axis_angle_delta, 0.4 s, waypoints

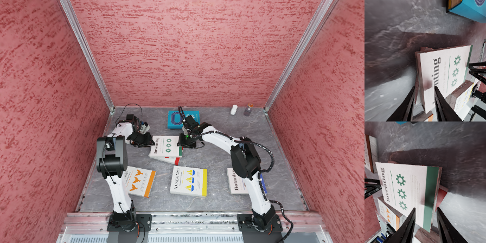R 388 66 59, 13 47 -87, 6 -88 -46, 38. L 398 246 52, 12 -52 -85, -7 -86 51, 35. Camera -139 71 925, 63 -1 -77, 0 -100 1

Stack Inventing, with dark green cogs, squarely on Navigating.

right position: -0.1 3.7 0.5; rotation: 0.86 -0.22 0.46 6.8; gripper: 3.7
left position: -0.9 -3.6 0.1; rotation: -0.88 0.09 -0.46 6.6; gripper: 3.4
